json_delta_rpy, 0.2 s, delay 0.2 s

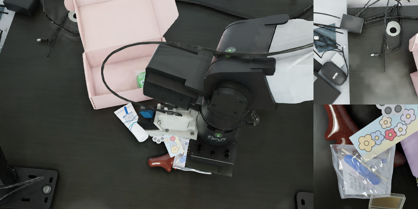R 84 -49 61, 0 0 -100, 99 -11 0, 71. L 274 351 297, 46 -1 -89, 0 -100 1, 92. Camera -98 19 556, 46 4 -89, 9 -100 0

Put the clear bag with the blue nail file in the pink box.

{"right": {"position": {"x": -0.3, "y": 0.1, "z": -5.1}, "rotation": {"roll": -0.2, "pitch": -0.1, "yaw": 0.1}, "grip": 0.78}}
